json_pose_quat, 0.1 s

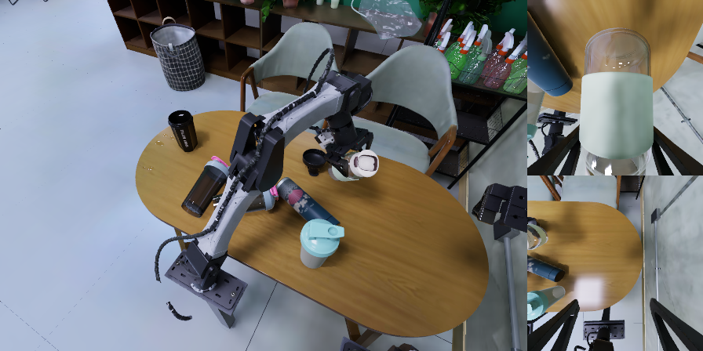R 276 -282 315, 48 -1 -88, 1 -100 2, 93. L 416 -9 184, 2 -50 -87, 91 -36 22, 80. Camera -119 3 714, 56 28 -78, 46 -89 0
{"right": {"position": [0.276, -0.282, 0.315], "rotation": [0.008, 0.969, 0.005, 0.246], "gripper": 0.093}, "left": {"position": [0.416, -0.009, 0.184], "rotation": [0.222, 0.813, 0.522, -0.131], "gripper": 0.080}}

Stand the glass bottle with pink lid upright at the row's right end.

{"left": {"position": [0.388, -0.051, 0.173], "rotation": [0.233, 0.791, 0.513, -0.239], "gripper": 0.055}}
